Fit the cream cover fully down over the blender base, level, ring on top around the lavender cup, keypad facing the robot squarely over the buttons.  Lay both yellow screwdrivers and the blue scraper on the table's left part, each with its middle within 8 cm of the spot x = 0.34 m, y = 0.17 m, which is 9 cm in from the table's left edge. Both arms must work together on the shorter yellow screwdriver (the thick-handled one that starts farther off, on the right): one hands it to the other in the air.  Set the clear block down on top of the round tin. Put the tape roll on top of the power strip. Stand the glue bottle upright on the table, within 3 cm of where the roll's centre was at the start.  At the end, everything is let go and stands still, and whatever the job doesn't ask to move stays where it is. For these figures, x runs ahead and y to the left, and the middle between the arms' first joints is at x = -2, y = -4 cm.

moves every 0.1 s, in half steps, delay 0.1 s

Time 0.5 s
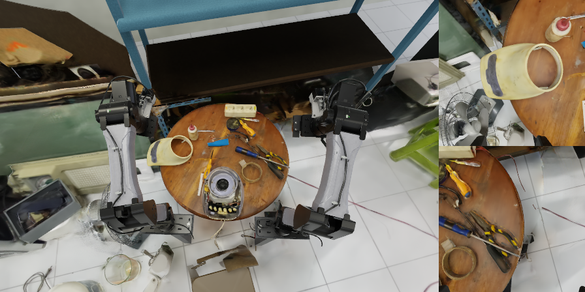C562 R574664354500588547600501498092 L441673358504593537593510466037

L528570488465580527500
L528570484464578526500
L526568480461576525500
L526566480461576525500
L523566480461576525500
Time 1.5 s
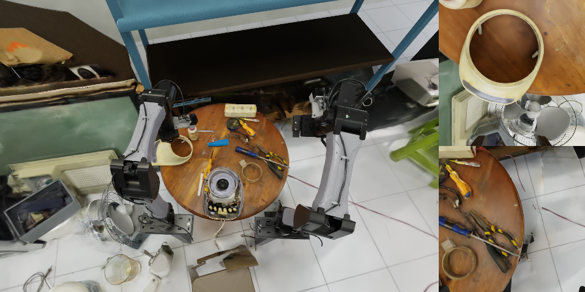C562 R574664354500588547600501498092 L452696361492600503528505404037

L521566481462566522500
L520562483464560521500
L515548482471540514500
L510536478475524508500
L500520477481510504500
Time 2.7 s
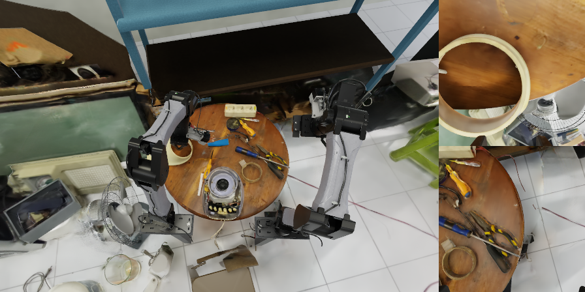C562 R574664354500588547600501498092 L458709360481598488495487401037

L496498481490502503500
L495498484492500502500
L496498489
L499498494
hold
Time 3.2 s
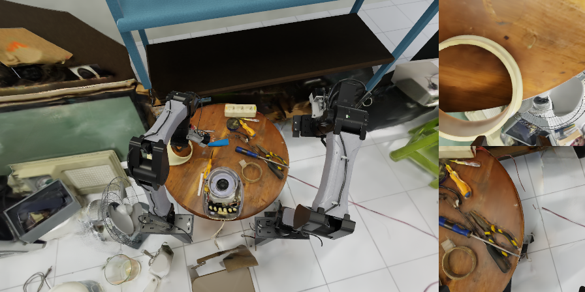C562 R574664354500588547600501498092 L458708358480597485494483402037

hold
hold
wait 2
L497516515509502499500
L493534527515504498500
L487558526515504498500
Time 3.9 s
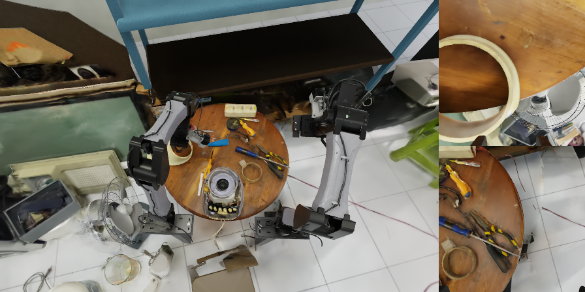C562 R574664354500588547600501498092 L457710356479596483494481402037

L488570530519504496500
L486566524517500497500
L487560521517500497500
L492542514512500497500
L491530505508498498500
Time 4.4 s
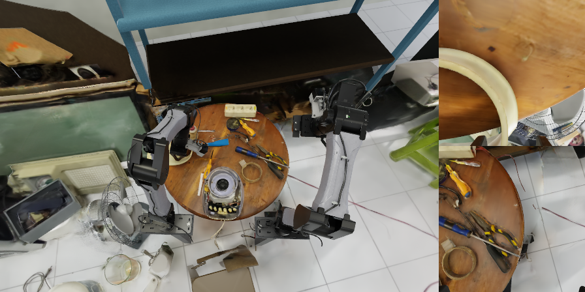C562 R574664354500588547600501498092 L454724353478596480493478403037

L494514510508498498500
L497506515510498497500
L499502522512500497500
L500502521512500497500
L499502519512500497500
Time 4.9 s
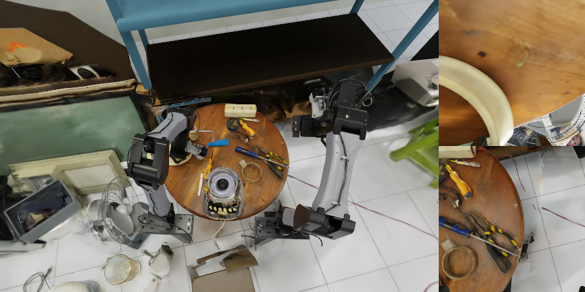C562 R574664354500588547600501498092 L454725352478595480494478403037

L499500519510500497500
L498498517510500497500
L499496514508500498500
L502496511506500499500
L501494506
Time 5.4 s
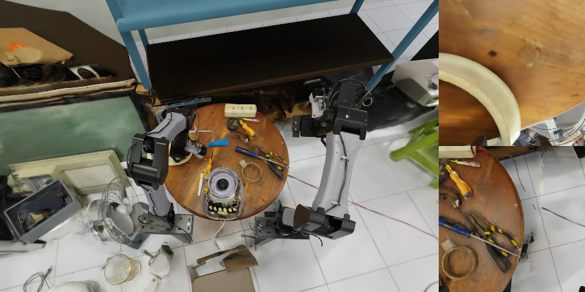C562 R574664354500588547600501498092 L453726354479596483494481402037

L501494502
L501494502
L501494502
L500494500
hold
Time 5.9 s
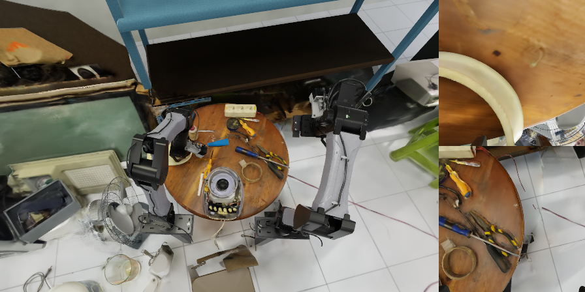C562 R574664354500588547600501498092 L454726354479596484494482402037

hold
hold
hold
hold
L500500500500500500463
L500500500500500500463
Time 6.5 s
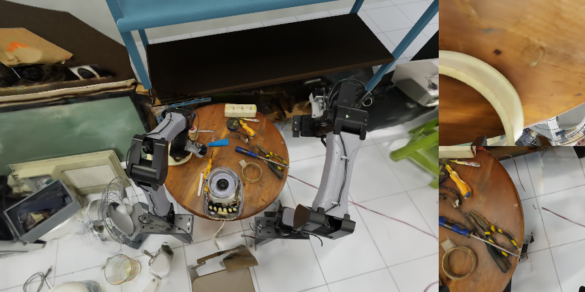C562 R574664354500588547600501498092 L454725355479596484494482402015

L500500500500500500486
hold
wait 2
L502484496
L502468492
L517430469499488494497
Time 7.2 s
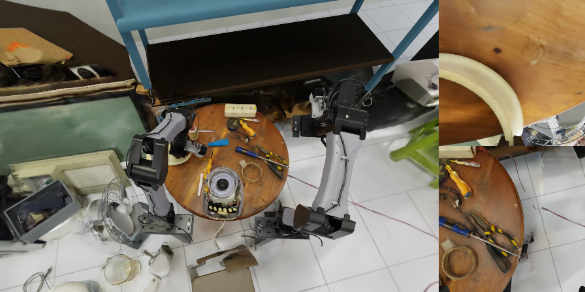C562 R574664354500588547600501498092 L453724355479597485493483402004

L531396445496478486497
L547380422499460475497
L562384404500448465497
L568398391502440460497
L570408390503434457497
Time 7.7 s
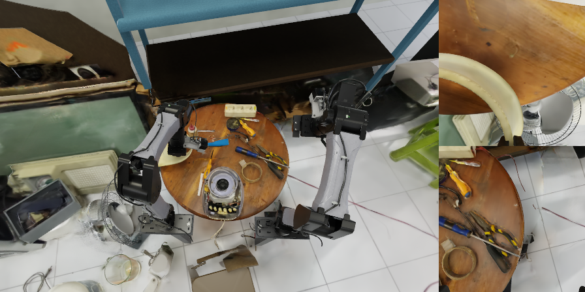C562 R574664354500588547600501498092 L461702344498600494514494401004

L568416394503432457497
L563426394501430458497
L559432403502428460497
L556434414506426459497
L551434429514418460497
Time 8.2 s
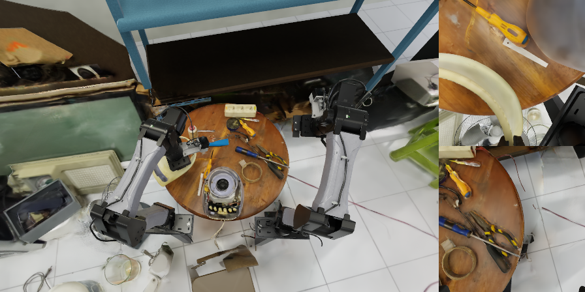C562 R574664354500588547600501498092 L469686328520597511546501411004

L544434440516410460497
L547432445516404456497
L547428454517398453497
L574428457508410454497
L598420454504418451497
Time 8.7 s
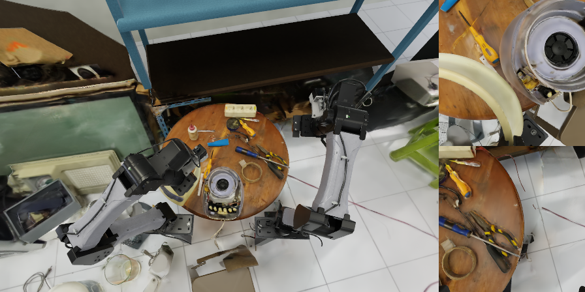C562 R574664354500588547600501498092 L478674311533589530573496431004

L632440453484432461497
L659462451464442470497
L658496485459446485497
L642518513461452493497
L613528539479452491497
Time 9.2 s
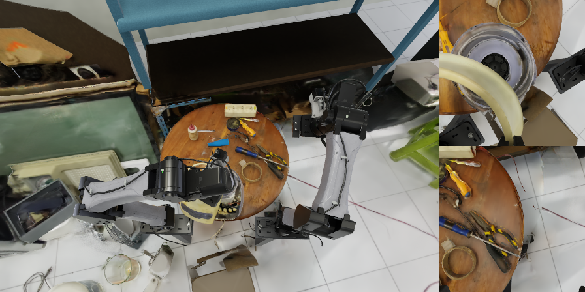C562 R574664354500588547600501498092 L501671304529592526588484456004

L592528555497450490497
L573534554505452497497
L565540557510454501497
L554536545508468502497
L543528530505480501497
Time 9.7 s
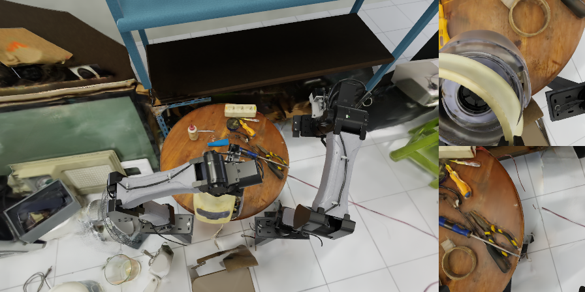C562 R574664354500588547600501498092 L511680310516594529597490480004

L535514521505488497497
L529508518505492497497
L526504517507494496497
L525504515507494496497
L525504515507494496497
L525504515507494496497
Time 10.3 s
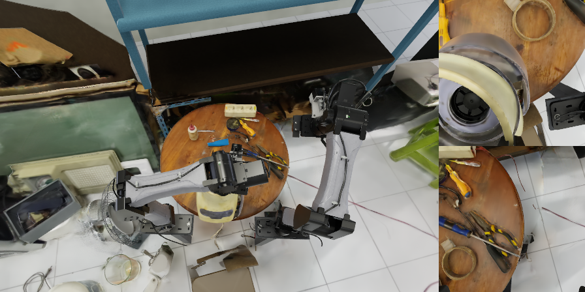C562 R574664354500588547600501498092 L512682312514594530598491483004

L524502514504496495497
L518498511504496495497
L510494506
L505494504
hold
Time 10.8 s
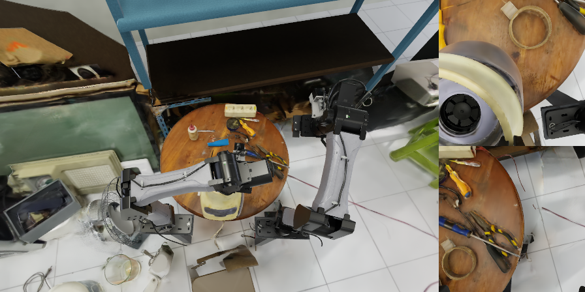C562 R574664354500588547600501498092 L515682313515593532598490485004

hold
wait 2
L516502500501510495497
L533506501505518488497
L533518501505518488497
L521532500502518492497
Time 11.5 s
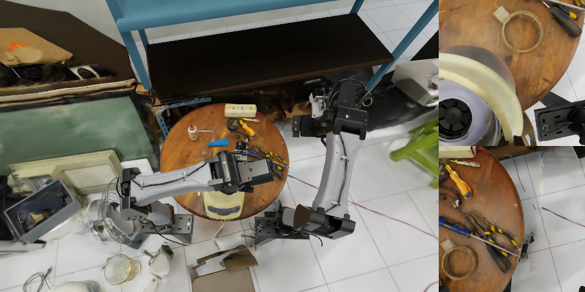C562 R574664354500588547600501498092 L519682314520592533597485481004

L497538495500512500497
L483532494498506504497
L486514492
L489506493
L489500493
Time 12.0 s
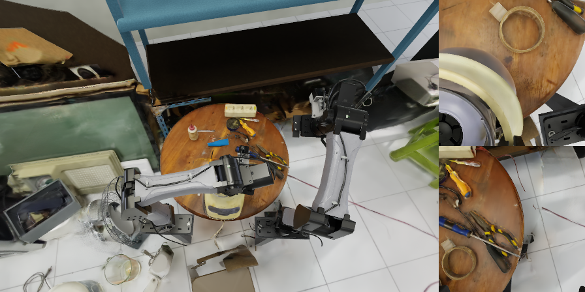C562 R574664354500588547600501498092 L519688314518593533597489479004

L489500493
L489500493
L489500493
L491500492
L496502493
L499504494
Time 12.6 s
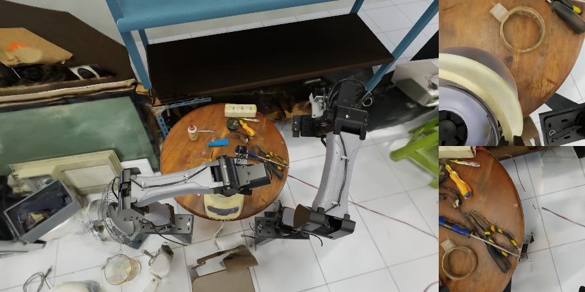C562 R574664354500588547600501498092 L517688314519592533597487479004

L501504495
L502502496
L501502497
hold
hold
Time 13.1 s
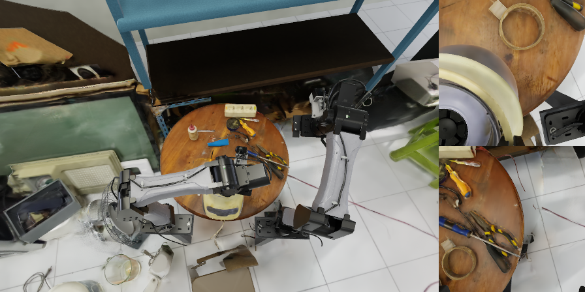C562 R574664354500588547600501498092 L517688313520593532597487478004

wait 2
L502504499501500497497
L506508499501500495497
L506512499502500492497
L506512499502500492497
L501514497501500497497
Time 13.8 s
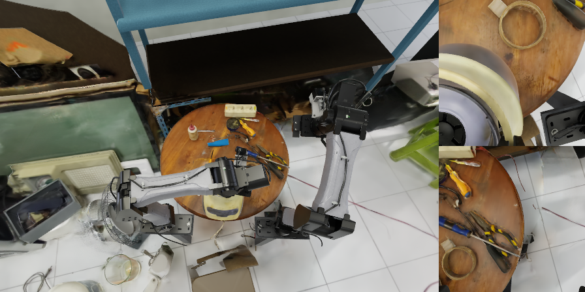C562 R574664354500588547600501498092 L517691313520593532597487478004

L494516497501500502497
L496514498
L496514498
L496514500
L496514500
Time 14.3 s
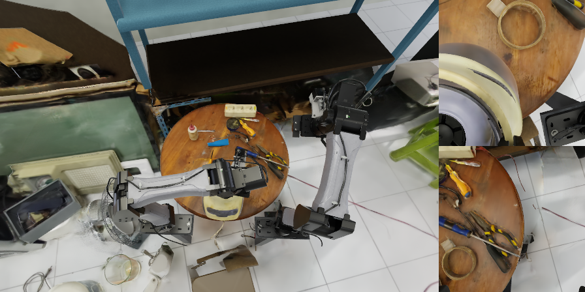C562 R574664354500588547600501498092 L516691313522592532596485477004

L497514499
L496514498
L496514500
L496514500
L496512500
L496514500
L496514500
L496512500
L496512500
R500500500500500500460 L498506501499500503523
R500500500500500500460 L500498500500500500523
R500500500500500500460 L500494500500500500517
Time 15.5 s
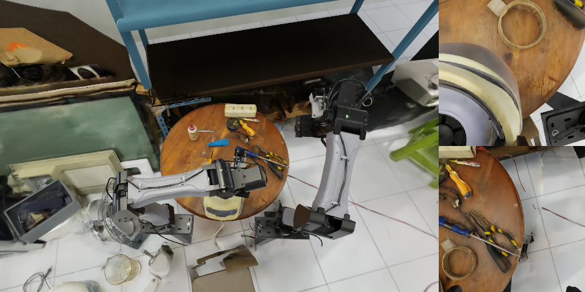C562 R574664354500588547600501498053 L518692313524592532596483477025

R500500500500500500480 L493492500
R500500500500500500489 L490476499
L490460499
L468422500502500508500
L444394500504502514500
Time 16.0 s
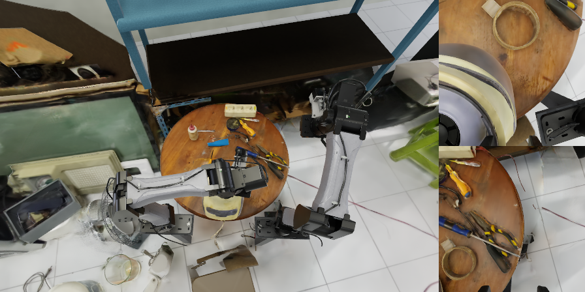C562 R574664354500588547600501498034 L518687313525591532596482477025

L404412521506502518500
L368446544506502522500
R496506509508502498500 L343478564506500522500
R493512520516502495500 L343482564507504517500
R476544510519502496500 L354484559508510514500
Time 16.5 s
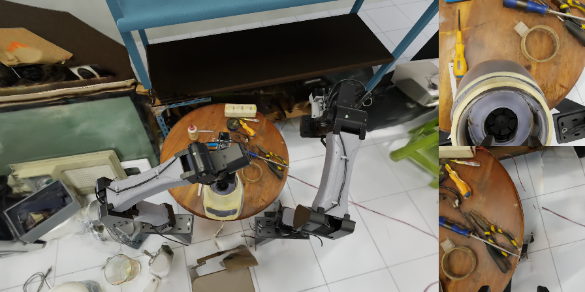C562 R573668354500588547600501498034 L494675325518591538598488482025

R456562500523500496500 L366488557509514511500
R443582485521498497500 L375488559509514511500
R442588483521498497500 L380486560511516507500
R443594485521500500500 L387482564515516505500
R441598486519502501500 L391478571518516503500
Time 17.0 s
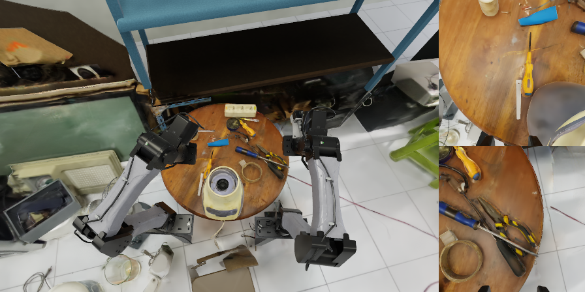C562 R560692345497587549600501506034 L463675339507590543600496492025

R440600484519502501500 L395476575521514504500
R440600484518502503500 L396474579522512506500
R449590484515502503500 L409478574516510504500
R456580484513502502500 L421480571515508503500
R471556487507500500500 L451476554513506502500
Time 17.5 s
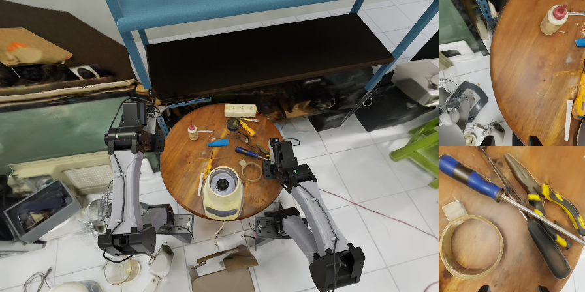C562 R548714337493588548599500513034 L440677348500590544600500499025

R484544484503498501500 L470470540513502499500
R494518497 L491466528513504499500
R498504504507502500500 L500468523512504497500
R496494509507502500500 L503468521512504497500
R499492510507502500500 L505468520512504497500
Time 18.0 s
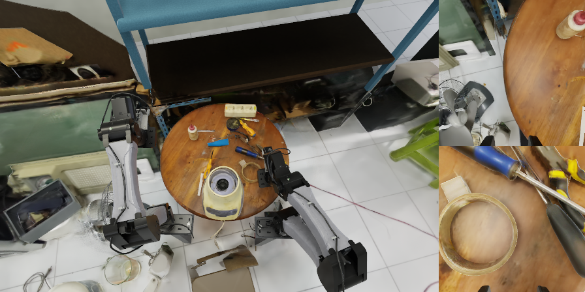C562 R546720334493588546599500515034 L436677351499590544600501499025

R500494507507502500500 L505470520512504497500
R500494507507502500500 L504470519512504497500
R499496505 L503476517511502498500
R500498504 L502486511508502498500
L501494506
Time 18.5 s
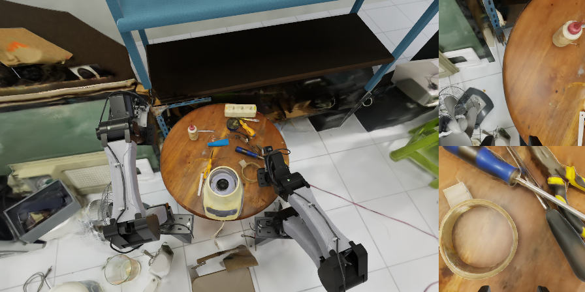C562 R546719335493587549599500514034 L436673353501588548600501498025

L500498504
hold
hold
hold
hold
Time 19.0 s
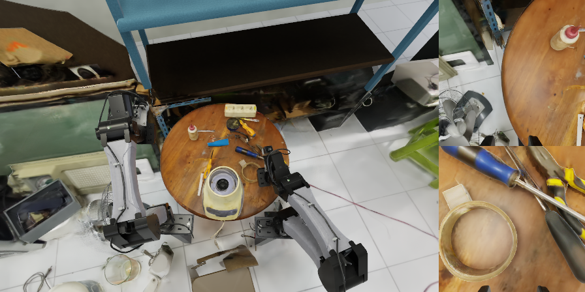C562 R546720335493586550599500514034 L436673353501587549600500498025

hold
R490502527509500504500
R481504555518498508500
R479528568518498508500
R479546572516496507500
R487558556508496502500
R489554548505496501500
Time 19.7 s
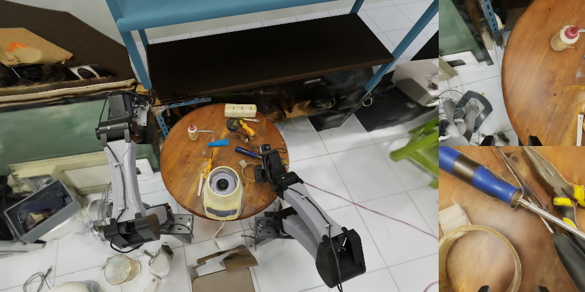C562 R545729342493585552599500513034 L436673353501587549600500498025

R493542527500496500500
R501540509492496498500
R501526502495496499500
R500516500496496500500
R497506499
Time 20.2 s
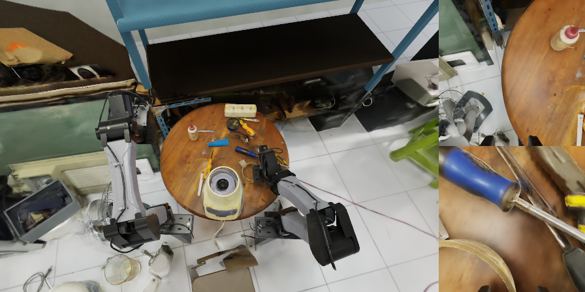C562 R545736344495587550599500512034 L436673353501587549600500498025

R497504502
R497504499497494499500
R497504499497494499500
R497504499
R497502499
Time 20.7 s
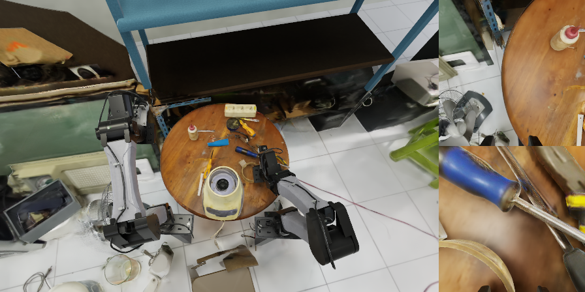C562 R545736344494587549599499513034 L436673353501587549600500498025

hold
hold
hold
hold
hold
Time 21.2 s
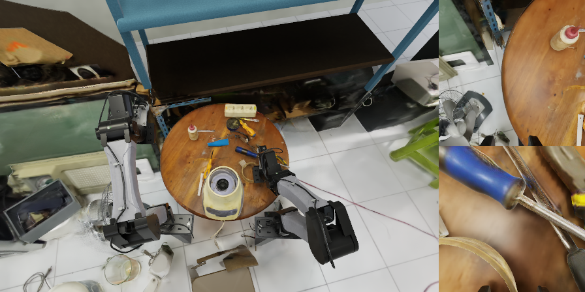C562 R545737344493587549599499514034 L436673353501587549600500498025

R499498503500500500466
R499498503500500500466
R499498503500502500485
R500498500500502500493
R500498500500502500493
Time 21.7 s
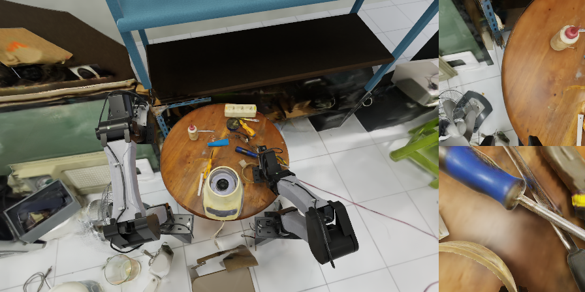C562 R545737344493587549599500514008 L436673353501587549600500498025

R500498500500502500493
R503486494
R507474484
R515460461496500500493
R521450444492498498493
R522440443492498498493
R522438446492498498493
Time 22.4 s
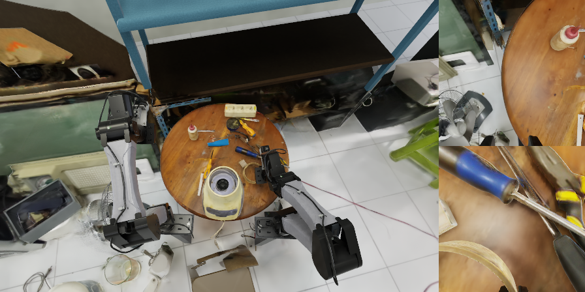C562 R547728340493585551599500514008 L436673353501587549600500498025

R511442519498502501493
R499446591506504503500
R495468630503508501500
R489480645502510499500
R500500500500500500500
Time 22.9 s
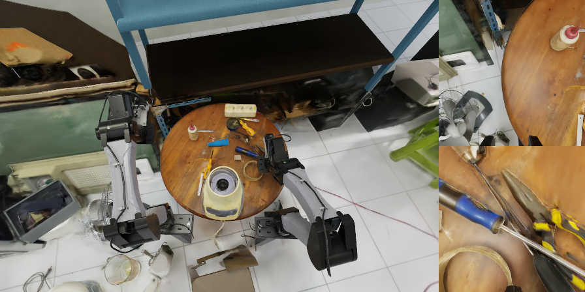C562 R547721355496588548600500509000 L436673353501587549600500498025

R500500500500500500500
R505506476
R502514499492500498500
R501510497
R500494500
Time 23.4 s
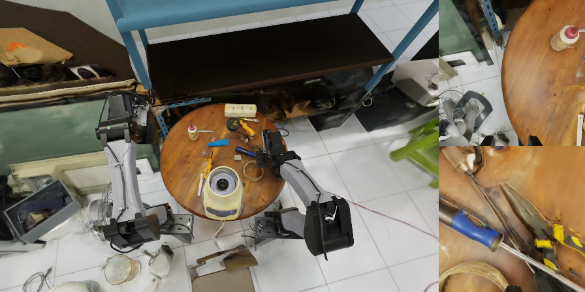C562 R548722354496588547600500509000 L436673353501587549600500498025

R500492500
R500494500
R499492487502506499534
R497494474502510499534
R505492437503540498522
R514498401502568496500
R518512383497568495500
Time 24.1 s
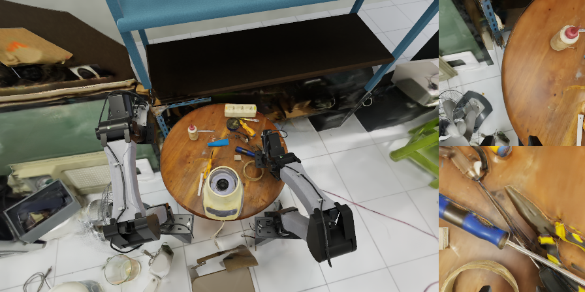C562 R544718349498585552600502500033 L436673353501587549600500498025

R526522385492560493500
R528528412489540493500
R524530433488520491500
R527528454488514491500
R525526467490508490500
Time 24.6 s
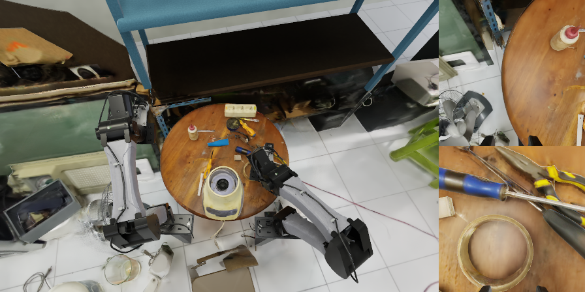C562 R542718336506587549598503482033 L436673353501587549600500498025

R524524474492508491500
R522522478494506490500
R522520478494506490500
R522520478494504490500
R519516482495504491500
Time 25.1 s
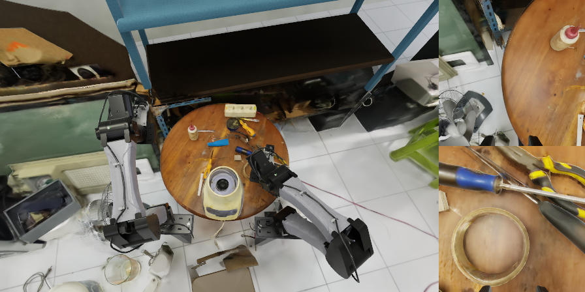C562 R544719335508588547598501480033 L436673353501587549600500498025

R513510490497502495500
R507504496
hold
hold
hold
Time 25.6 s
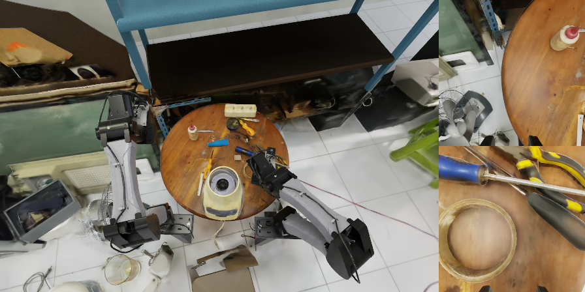C562 R545721333511588546598499479033 L436673353501587549600500498025

hold
R489508525507496505500
R482514548515492510500
R483534563516492512500
R485546574516492512500
R487552565512492509500
